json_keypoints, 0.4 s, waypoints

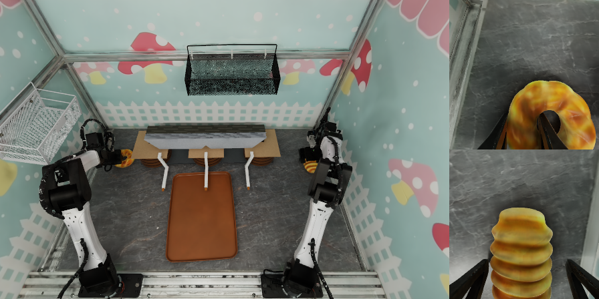R 529 -495 20, 31 -3 -95, 6 -100 5, 91. L 535 446 16, 59 6 -81, 11 -99 0, 32. Camera -119 -75 894, 63 0 -78, 0 -100 0
{"right": {"points": [491.2, -491.9, 133.5, 525.6, -439.7, 16.9, 531.9, -550.8, 22.3]}, "left": {"points": [465.2, 438.9, 113.3, 538.4, 420.4, 16.5, 532.5, 472.4, 16.2]}}

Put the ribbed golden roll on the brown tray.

{"right": {"points": [490.4, -491.8, 132.4, 525.1, -441.5, 16.1, 531.2, -548.0, 21.0]}, "left": {"points": [452.6, 436.9, 138.1, 526.3, 420.7, 41.7, 520.7, 468.9, 41.5]}}
